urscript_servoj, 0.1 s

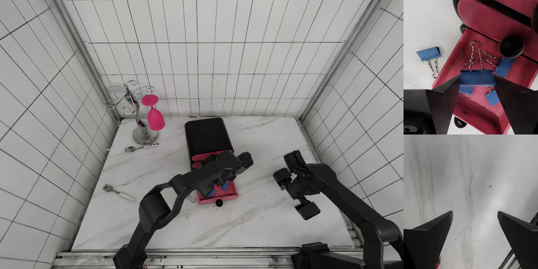R joints 7 76 50 -61 7 74, 219 -295 86, 8 -11 -99, -92 -39 -3, 69. L joints -53 123 102 -71 -23 -93, 297 16 89, 31 26 -92, 63 -78 -1, 46. Camera -41 58 802, 64 0 -77, 0 -100 0
servoj([0.1266, 1.3301, 0.8803, -1.0591, 0.1172, 1.2917]) # right
rq_move(51) # right
servoj([-0.9303, 2.1440, 1.7840, -1.2377, -0.4092, -1.6201]) # left
rq_move(120) # left

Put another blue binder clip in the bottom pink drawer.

rq_move(53) # right
servoj([-0.9301, 2.1440, 1.7830, -1.2376, -0.4111, -1.6201]) # left
rq_move(152) # left
